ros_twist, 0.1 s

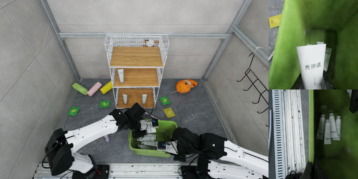R 70 -105 160, 11 50 -86, 99 -8 8, 3. L 176 -1 163, 7 -56 -83, -100 -4 -6, 28. Camera -129 59 883, 65 1 -76, 1 -100 0

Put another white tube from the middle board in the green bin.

right_twist: {linear: {x: 0.000, y: 0.000, z: 0.000}, angular: {x: 0.00, y: 0.00, z: 0.00}}
right_gripper: {position: 0.000}
left_twist: {linear: {x: -0.006, y: -0.007, z: -0.024}, angular: {x: 0.07, y: 0.07, z: -0.06}}
left_gripper: {position: 0.000}
